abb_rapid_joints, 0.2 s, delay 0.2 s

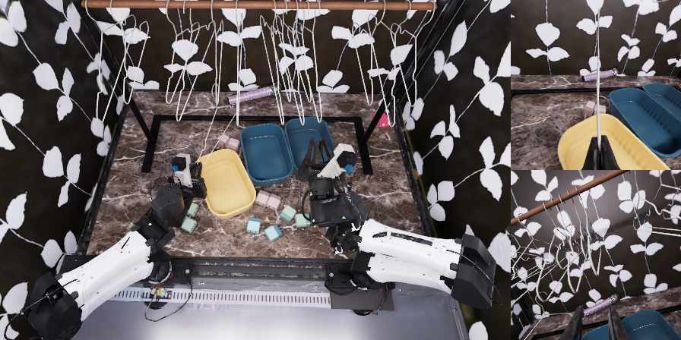R joints 64 55 31 50 59 0, 244 -132 366, 98 4 22, 12 -92 -37, 24. L joints -36 37 12 16 -24 -11, 268 190 200, 96 -21 -16, -20 -97 12, 4. Camera -170 9 961, 49 1 -87, 3 -100 0
T_ROB_R: MoveAbsJ [63.7,55.1,31.0,50.1,58.7,0.3], vmax, fine, tool0;
T_ROB_R: g_MoveTo 23.9;
T_ROB_L: MoveAbsJ [-36.0,36.8,12.4,16.4,-23.7,-10.7], vmax, fine, tool0;
T_ROB_L: g_MoveTo 3.7;

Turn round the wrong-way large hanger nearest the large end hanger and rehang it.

T_ROB_R: MoveAbsJ [58.9,51.2,36.9,41.0,47.6,-21.1], vmax, fine, tool0;
T_ROB_R: g_MoveTo 24.8;
T_ROB_L: MoveAbsJ [-29.3,23.8,21.7,-1.7,-24.3,-25.0], vmax, fine, tool0;
T_ROB_L: g_MoveTo 0.0;
